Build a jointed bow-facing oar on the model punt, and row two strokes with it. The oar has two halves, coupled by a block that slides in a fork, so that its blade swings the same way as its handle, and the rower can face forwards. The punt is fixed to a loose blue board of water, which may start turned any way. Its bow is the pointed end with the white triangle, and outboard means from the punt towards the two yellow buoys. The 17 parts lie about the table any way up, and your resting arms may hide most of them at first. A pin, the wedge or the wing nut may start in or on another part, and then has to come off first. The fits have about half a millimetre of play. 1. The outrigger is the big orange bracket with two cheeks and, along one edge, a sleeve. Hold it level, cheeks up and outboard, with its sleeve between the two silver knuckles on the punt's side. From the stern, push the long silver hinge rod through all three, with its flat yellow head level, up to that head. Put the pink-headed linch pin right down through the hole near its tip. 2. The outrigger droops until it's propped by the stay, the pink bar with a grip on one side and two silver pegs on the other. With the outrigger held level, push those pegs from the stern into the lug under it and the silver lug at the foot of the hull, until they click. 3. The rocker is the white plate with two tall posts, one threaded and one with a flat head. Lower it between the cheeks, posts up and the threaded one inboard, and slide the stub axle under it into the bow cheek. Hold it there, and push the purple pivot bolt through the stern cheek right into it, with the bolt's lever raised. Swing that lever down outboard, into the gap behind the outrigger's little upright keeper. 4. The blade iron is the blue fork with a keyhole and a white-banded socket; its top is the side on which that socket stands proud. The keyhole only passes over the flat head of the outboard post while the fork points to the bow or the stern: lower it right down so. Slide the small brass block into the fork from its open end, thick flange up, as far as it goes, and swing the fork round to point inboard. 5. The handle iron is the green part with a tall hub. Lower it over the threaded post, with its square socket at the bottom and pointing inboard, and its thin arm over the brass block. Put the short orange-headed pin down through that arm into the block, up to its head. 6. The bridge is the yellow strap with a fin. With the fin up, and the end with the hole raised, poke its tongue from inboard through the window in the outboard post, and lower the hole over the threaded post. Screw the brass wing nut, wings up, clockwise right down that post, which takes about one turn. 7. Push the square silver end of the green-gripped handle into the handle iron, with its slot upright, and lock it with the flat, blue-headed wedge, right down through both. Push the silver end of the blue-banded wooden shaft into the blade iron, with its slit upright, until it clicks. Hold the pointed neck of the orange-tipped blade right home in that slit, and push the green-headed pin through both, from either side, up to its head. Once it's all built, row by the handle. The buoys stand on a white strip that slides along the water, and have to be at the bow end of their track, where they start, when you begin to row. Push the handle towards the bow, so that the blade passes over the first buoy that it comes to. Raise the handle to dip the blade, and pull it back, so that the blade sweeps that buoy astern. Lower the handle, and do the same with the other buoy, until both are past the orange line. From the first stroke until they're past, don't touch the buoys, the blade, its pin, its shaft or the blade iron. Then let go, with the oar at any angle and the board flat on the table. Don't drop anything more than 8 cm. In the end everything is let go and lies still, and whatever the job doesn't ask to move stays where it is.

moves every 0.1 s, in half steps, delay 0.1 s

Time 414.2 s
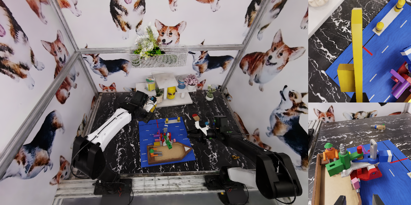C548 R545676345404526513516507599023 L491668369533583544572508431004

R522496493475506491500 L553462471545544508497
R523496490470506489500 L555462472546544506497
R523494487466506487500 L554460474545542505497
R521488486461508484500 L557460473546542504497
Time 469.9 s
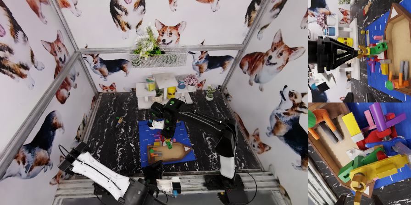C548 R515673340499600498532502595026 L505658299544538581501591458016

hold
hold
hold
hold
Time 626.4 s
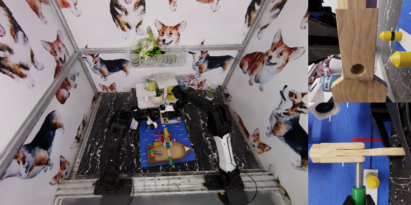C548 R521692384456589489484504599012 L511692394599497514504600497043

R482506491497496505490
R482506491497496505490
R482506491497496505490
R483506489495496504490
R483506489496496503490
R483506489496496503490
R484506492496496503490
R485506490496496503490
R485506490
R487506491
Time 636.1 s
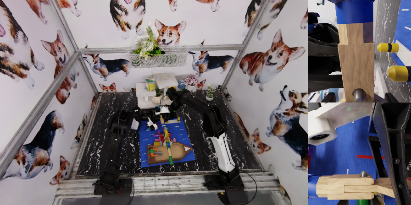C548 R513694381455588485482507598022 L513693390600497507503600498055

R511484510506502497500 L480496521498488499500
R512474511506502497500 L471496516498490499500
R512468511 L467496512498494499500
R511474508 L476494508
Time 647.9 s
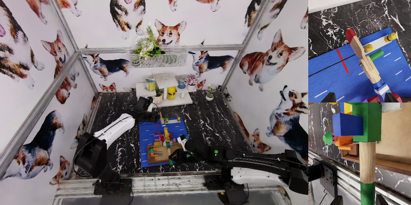C548 R519689314429568519570571506034 L499674375545575548589468467055

R494528503
R492526503
R491526504
R491528504
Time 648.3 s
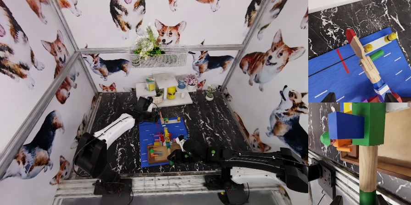C548 R517691315429567518569571508034 L499674375545575548589468467055

R494528503
R497524501
R502520501
R504520502501500498495
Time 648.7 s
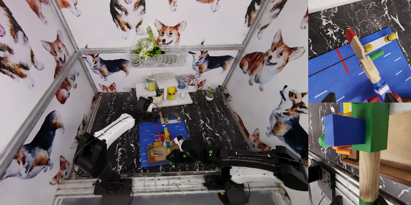C548 R516692315428567518569572508034 L499674375545575548589468467055

R504520500499500497495
R504520500499500497494
R504516502501500498494
R502508501501500498494
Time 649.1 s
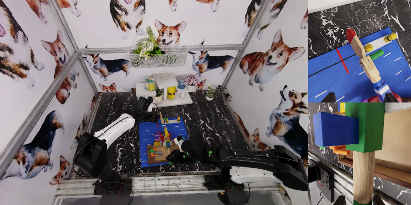C548 R516694315429568518570571508026 L499674375545575548589468467055

R500504500500498500494
R500500500500500500494
R500500500500500500494
R503500499500500500494
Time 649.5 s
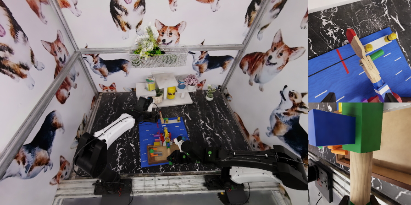C548 R516694315429568518570571509018 L499674375545575548589468467055

R503500499500500500494
R502500501500500500495
R500498500500500500495
R500498500500500500507
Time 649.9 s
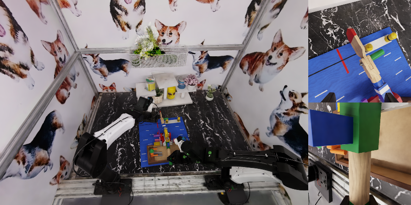C548 R516694315429568518570571508017 L499675375545575548589468467055

hold
hold
hold
R513498500500484500500
R526498502500470500500
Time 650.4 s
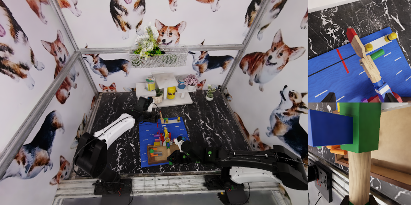C548 R517694315429568517570571509017 L499675375545575548589468467055

R538500502499458497500
R542502502501452498500
R541502503504448497500
R542500506504446497500
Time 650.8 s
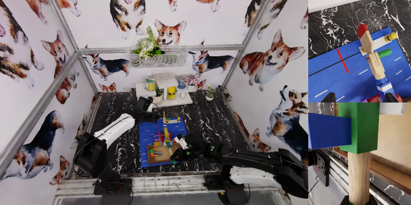C548 R522694316426567500565573522017 L499675375545575548589468467055

R528500503505460496500
R524500506504464497500
R521500507504466497500
R523498508502466496500
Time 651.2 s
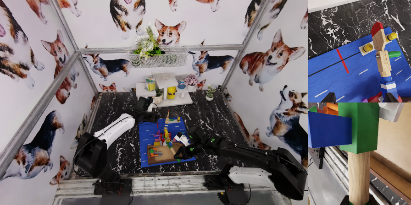C548 R527694317427567486560572534017 L499675375545575548589468467055

R516498504503474499500
R514498503503478499500
R515498506503478499500
R515496506499476497500
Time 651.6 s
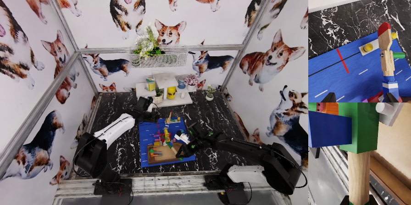C548 R529694319430568479556571542017 L499675375545575548589468467055

R516496508498474499500
R512498506500478500500
R508498502500486500500
R504498500500492500500
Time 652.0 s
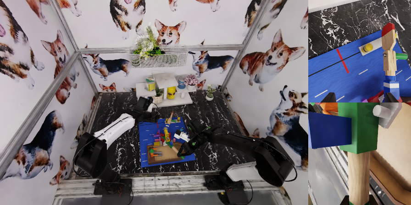C548 R531694320432568472552571547017 L499675375545575548589468467055

R501496498
R501496498
R499494497
R499496497
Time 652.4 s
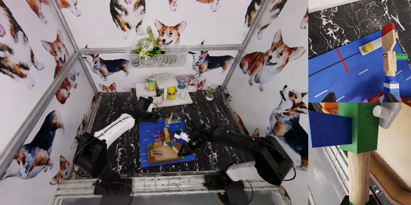C548 R531694320433568471551571548017 L499675375545575548589468467055

R499496497
R499496497
R499498497
hold
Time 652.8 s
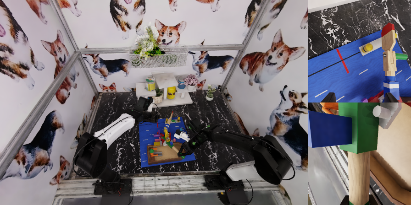C548 R531694320433568470552571548017 L499675375545575548589468467055

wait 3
R497486501493498501500
R496476503484498501500
R495466504478498500500
R496464503473498499500
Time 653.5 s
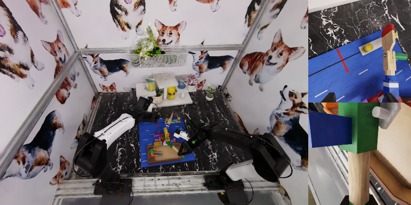C548 R531692321434567466552573544017 L499675375545575548589468467055

R496464500473500499500
R494464499473502499500
R486472493479508501500
R478478486487512500500
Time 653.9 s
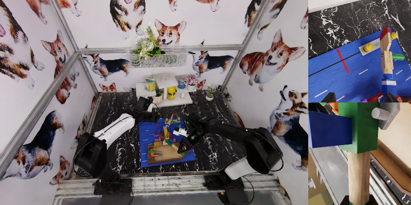C548 R531687322436564458554577535017 L499675375545575548589468467055

R473484483491520500500
R469486482496524500500
R466490482500528500500
R465490484498530499500
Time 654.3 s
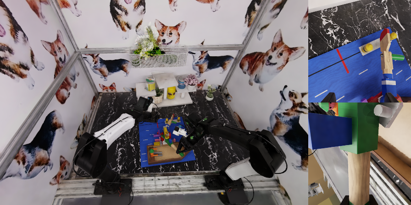C548 R528687320433565464560576526017 L499675375545575548589468467055

R468490488498528499500
R471490491499524502500
R472492492499520502500
R474492493501520503500
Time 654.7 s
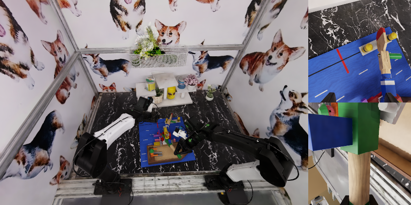C548 R525686318432567472565574518017 L499675375545575548589468467055

R473494495501520503500
R475494496503520504500
R475492496503518504500
R474492498503518504500
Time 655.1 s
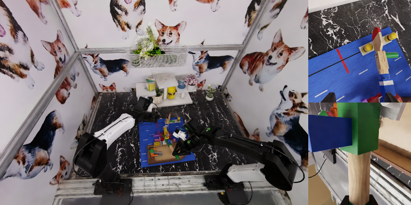C548 R523686318431569478568572512017 L499675375545575548589468467055

R474492498503520504500
R473494499503520504500
R475492500504520505500
R474492502504520505500
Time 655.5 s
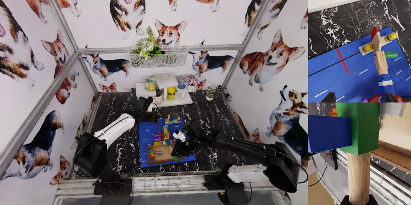C548 R521686317431571483571570507017 L499675375545575548589468467055

R472492501504520505500
R471492503504520505500
R471492503504522505500
R470492505503522506500
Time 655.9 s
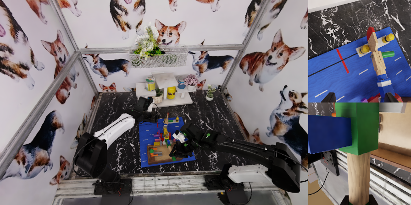C548 R519687316432573489573568502017 L499675375545575548589468467055

R472492506503522506500
R471492508503522506500
R471490508506524505500
R470490509506524505500
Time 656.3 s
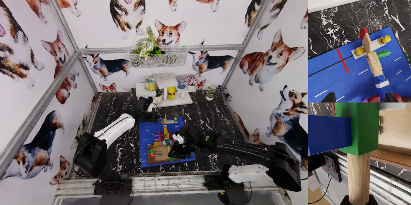C548 R517687316433574495575567496017 L499675375545575548589468467055

R470490509506524505500
R471490512503524506500
R471490512503524506500
R470490514503524506500
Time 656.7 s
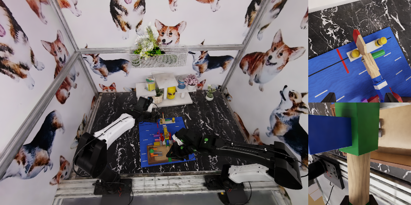C548 R515687316434575501575565491017 L499675375545575548589468467055

R470490514504526505500
R469488516504526505500
R469488516504526505500
R469488516504528505500
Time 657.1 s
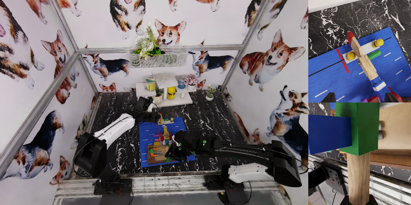C548 R513688316436577507576564485017 L499675375545575548589468467055

R468488517504528505500
R470488518503528506500
R469488520503528506500
R471488521503528506500
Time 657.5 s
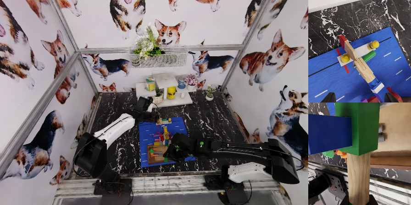C548 R511688316439578513576562479017 L499675375545575548589468467055

R471488521504528505500
R471488521504528505500
R471490521506528505500
R474492520508528506500
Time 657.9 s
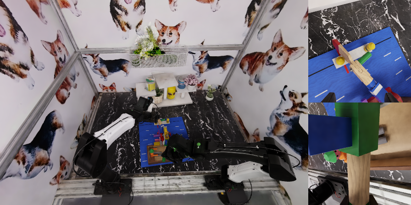C548 R508688317442579518575561472017 L499675375545575548589468467055

R477496517512524506500
R480498517516520508500
R485506512522520509500
R490514511528522512500
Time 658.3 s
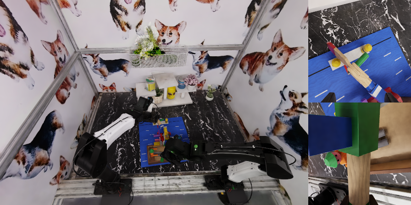C548 R507689317444579524574561470017 L499675375545575548589468467055

R494518508532520512500
R498518508532520512500
R506512505527506514500
R516508504524494515500
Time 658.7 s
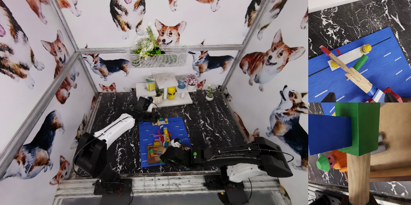C548 R507694316444574536572566477017 L499675375545575548589468467055

R527500501516476513500
R538496497511464508500
R540492496506456505500
R543494495506450505500
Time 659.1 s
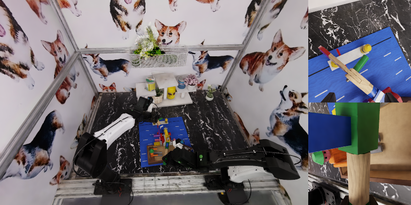C548 R512695315435570529571570491017 L499675375545575548589468467055

R545496496507448504500
R547500497508446502500
R546500502509446500500
R546502504511444501500
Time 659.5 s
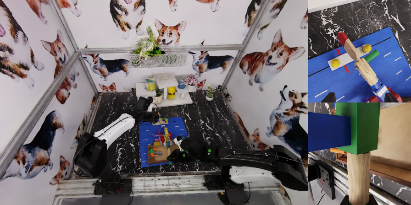C548 R518694315428569509570571509017 L499675375545575548589468467055

R546502506511444501500
R545500508511444501500
R539498511509448500500
R535500511509452500500
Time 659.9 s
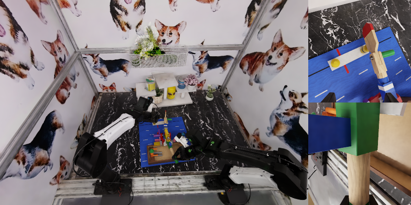C548 R525694316427568489563572527017 L499675375545575548589468467055

R528500510509460500500
R520500508511472501500
R516500508511478501500
R515498510508478502500
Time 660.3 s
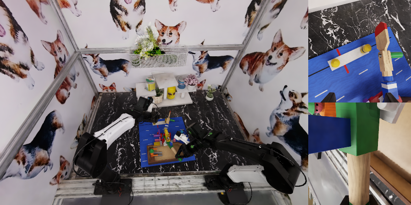C548 R528694318430568478558572538017 L499675375545575548589468467055

R515496510505476503500
R515496510505476503500
R515496510505478503500
R510496507505484503500
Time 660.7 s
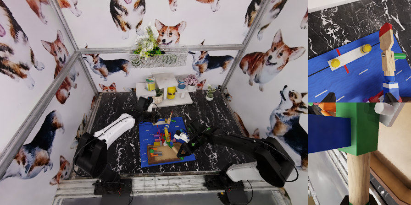C548 R531694319433568471554572544017 L499675375545575548589468467055

R504496505505490503500
R501496503505496503500
R499494502
R499496502
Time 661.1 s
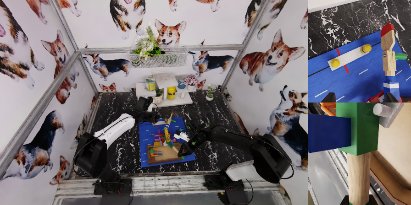C548 R531694320434568469552572547017 L499675375545575548589468467055

R499496502
R499494502
R499494502
R499496502
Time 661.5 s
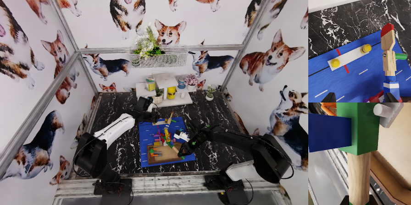C548 R531694320434568469552571547017 L499675375545575548589468467055

R497496501
R497496501
R497496501
R499496502
R498486504496500503500
R496476507490498502500
R496466507482498500500
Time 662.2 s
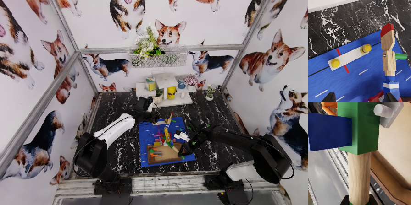C548 R532693320434568469552572547017 L499675375545575548589468467055

R495464509475498500500
R493466505472498501500
R491466504472500501500
R484474496478504502500
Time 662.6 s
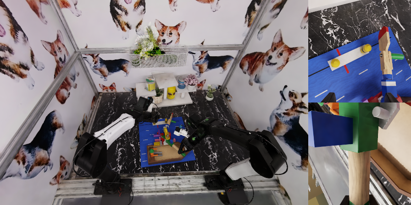C548 R531688322435566461554575538017 L499675375545575548589468467055

R479480489483508502500
R472486485487514502500
R466488482490518502500
R465490481493524501500
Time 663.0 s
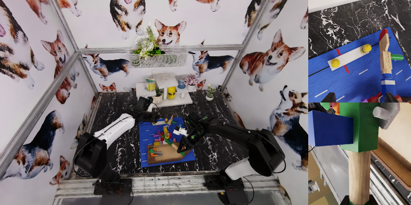C548 R529686321434565462557576530017 L499675375545575548589468467055

R464494483496530500500
R465496484496526500500
R468496488496524500500
R471496491495520502500
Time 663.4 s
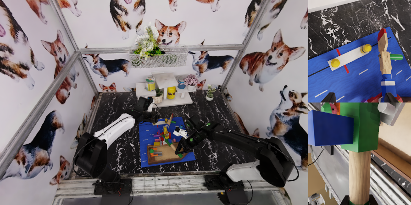C548 R526685319431567472563574522017 L499675375545575548589468467055

R472498492496518503500
R472498492497516501500
R472500492497516501500
R474500493497516501500
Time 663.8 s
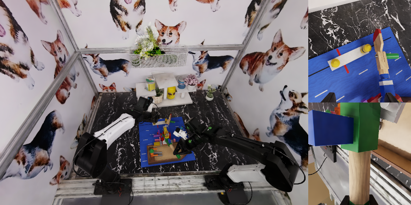C548 R524685318430568478566573515017 L499675375545575548589468467055

R474502493499516502500
R473502495499516502500
R473502495499516502500
R472502497499516502500
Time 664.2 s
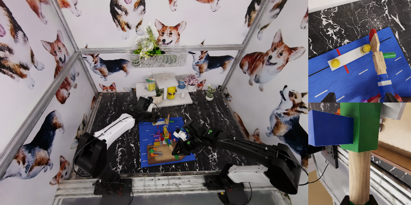C548 R522685318430569484569572510017 L499675375545575548589468467055

R472502497499516502500
R472502497499518502500
R470502498499518502500
R470502498501518503500
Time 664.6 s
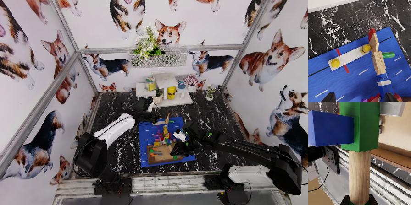C548 R520685317431571489571570505017 L499675375545575548589468467055

R469502499501518503500
R469500499500518504500
R468500501500518504500
R468500501500520504500
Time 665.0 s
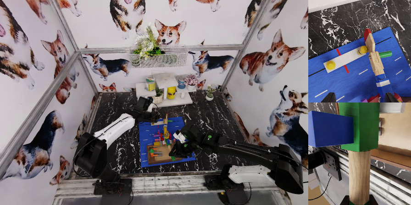C548 R518685317432573495573568499017 L499675375545575548589468467055

R467500503500520504500
R466500505500520504500
R468500506500520504500
R468500506501520503500
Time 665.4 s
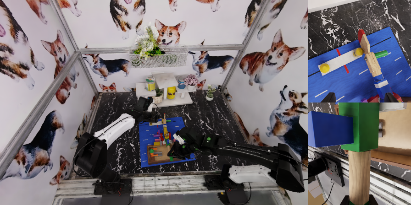C548 R516685316433574501574567493017 L499675375545575548589468467055

R465500506501520503500
R464502508501522503500
R464500508499522502500
R465498511499522502500
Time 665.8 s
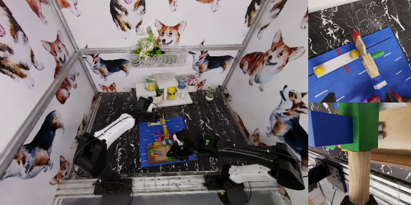C548 R514686316434575506574566489017 L499675375545575548589468467055

R464498513499524502500
R464498513501524503500
R464498513501524503500
R463498515501524503500
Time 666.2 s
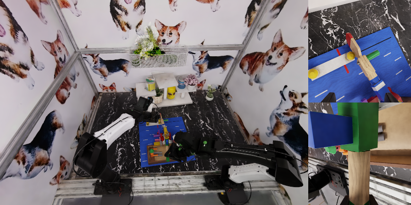C548 R512686316437577511575564483017 L499675375545575548589468467055

R465498515501524503500
R464498517503526504500
R464498517504530502500
R464498517504532502500
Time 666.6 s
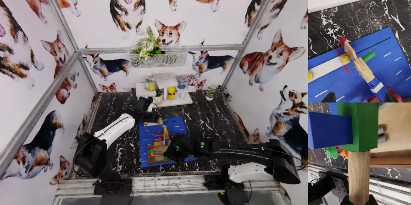C548 R510686317439578516574563476017 L499675375545575548589468467055

R465498520504536502500
R467498521504536500500
R469498520503538499500
R473498522503540499500
